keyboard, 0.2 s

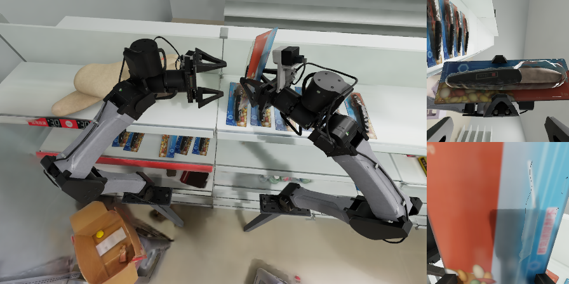R 107 339 402, -65 1 76, 75 7 65, 61. L 20 340 390, 100 2 8, 2 -100 3, 91. Camera 842, 1 86 51, 100 -1 0

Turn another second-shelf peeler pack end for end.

R> k15 j17 x40
